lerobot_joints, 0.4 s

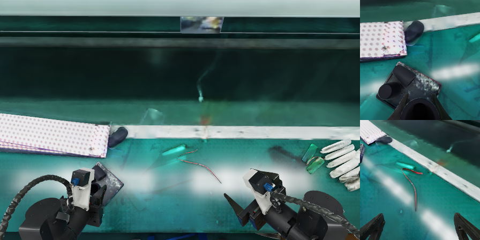R joints 2 58 30 -15 -30 -24, 281 -156 133, 62 53 -58, 64 -77 -1, 93. L joints 0 55 22 -13 9 8, 273 225 77, 68 -15 -72, -20 -98 1, 30. Camera 252 1 683, 35 0 -94, 1 -100 0
{"right_j1.pos": 1.9, "right_j2.pos": 57.5, "right_j3.pos": 30.2, "right_j4.pos": -15.5, "right_j5.pos": -30.2, "right_j6.pos": -24.4, "right_grip.pos": 99, "left_j1.pos": -0.1, "left_j2.pos": 55.0, "left_j3.pos": 22.1, "left_j4.pos": -13.4, "left_j5.pos": 8.5, "left_j6.pos": 8.0, "left_grip.pos": 32}

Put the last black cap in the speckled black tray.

{"right_j1.pos": 1.9, "right_j2.pos": 57.5, "right_j3.pos": 30.2, "right_j4.pos": -15.5, "right_j5.pos": -30.2, "right_j6.pos": -24.4, "right_grip.pos": 100, "left_j1.pos": 2.0, "left_j2.pos": 51.9, "left_j3.pos": 18.7, "left_j4.pos": -10.4, "left_j5.pos": 10.9, "left_j6.pos": 9.7, "left_grip.pos": 10}
